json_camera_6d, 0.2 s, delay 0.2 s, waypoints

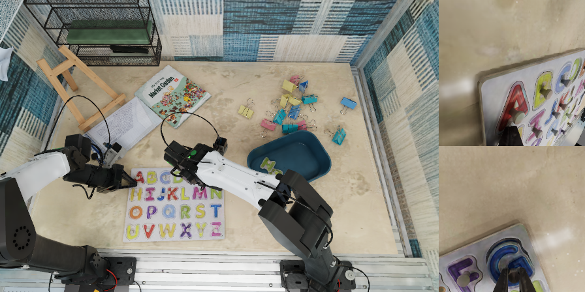R -14 96 791, 19 17 97, 93 29 -24, 9. L -273 119 793, 65 29 70, 76 -31 -58, 0. Camera 791, -1 -40 -92
{"right": {"position": [-0.014, 0.096, 0.791], "rotation": [0.325, -0.940, 0.104, 0.926, 0.294, -0.239], "gripper": 0.009}, "left": {"position": [-0.273, 0.119, 0.793], "rotation": [-0.050, -0.907, 0.418, 0.757, -0.307, -0.577], "gripper": 0.000}}

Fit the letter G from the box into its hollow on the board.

{"right": {"position": [-0.012, 0.092, 0.795], "rotation": [0.319, -0.942, 0.107, 0.927, 0.286, -0.244], "gripper": 0.002}, "left": {"position": [-0.281, 0.128, 0.803], "rotation": [-0.046, -0.900, 0.433, 0.800, -0.292, -0.523], "gripper": 0.000}}
